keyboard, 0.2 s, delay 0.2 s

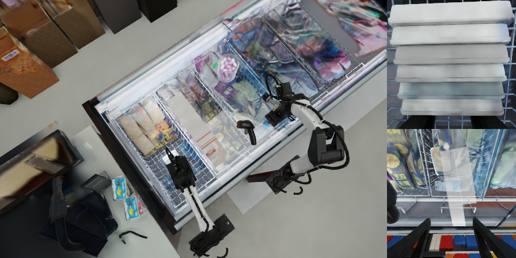R 407 1167 329, 1 100 1, 80 -1 60, 75. L -88 1512 108, -20 94 26, 80 1 59, 49. Camera 1620, 0 97 23, 100 0 0

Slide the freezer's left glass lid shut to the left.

R> x40 L> d6 r44 s10 k4 l3
